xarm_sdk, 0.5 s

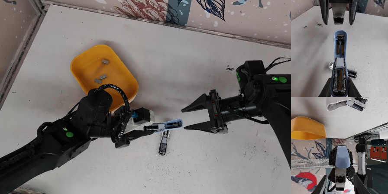R 337 -74 183, -26 84 -47, -96 -30 0, 44. L 303 27 132, 26 -83 -50, -95 -30 1, 27. Camera 157 5 760, 35 7 -93, 21 -98 0
right.set_servo_cartesian([337.4, -74.3, 182.7, -179.5, 62.1, -72.3])
right.set_gripper_position(394)
left.set_servo_cartesian([302.5, 27.1, 132.5, 179.4, -60.3, -71.9])
left.set_gripper_position(242)

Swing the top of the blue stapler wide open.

right.set_servo_cartesian([355.2, -83.1, 179.1, -170.1, 41.2, -59.7])
right.set_gripper_position(402)
left.set_servo_cartesian([289.8, 26.6, 117.0, 179.2, -60.8, -48.9])
left.set_gripper_position(0)
